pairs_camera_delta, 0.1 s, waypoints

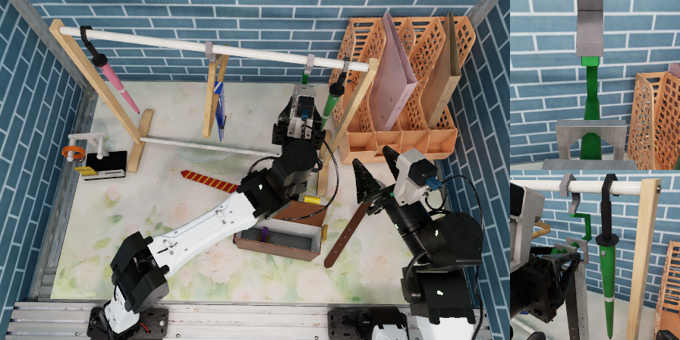R 216 -21 586, -40 -85 35, 92 -36 16, 61. L 99 -140 674, 15 -91 38, 99 14 -7, 41. Camera 922, 0 -38 -92

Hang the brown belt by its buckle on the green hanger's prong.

R: position x=+0 y=+0 z=+0 rotation rx=+0.2 ry=-0.1 rz=-0.1 grip=+1 | L: position x=+1 y=+7 z=-5 rotation rx=-6.7 ry=+0.7 rz=+7.8 grip=-41
